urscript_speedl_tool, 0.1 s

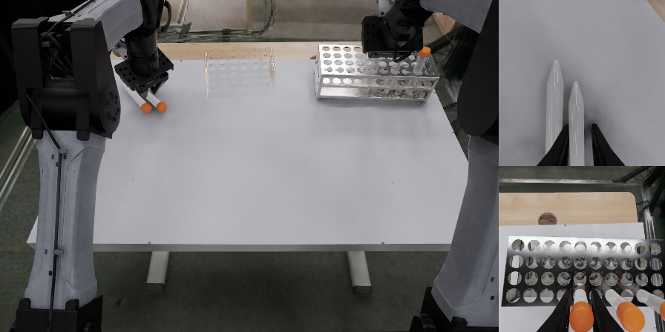R 259 441 603, 5 85 53, 100 -4 -3, 25. L -231 543 600, -18 97 19, 73 1 68, 26. Camera 559, 0 81 59, 100 0 0

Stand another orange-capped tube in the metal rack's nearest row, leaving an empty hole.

speedl(in_tool([-0.001, -0.002, -0.005, 0.00, 0.00, 0.00]), a=5) # right
rq_move(165) # right
speedl(in_tool([-0.022, -0.007, 0.044, 0.07, -0.08, 0.00]), a=5) # left
rq_move(186) # left
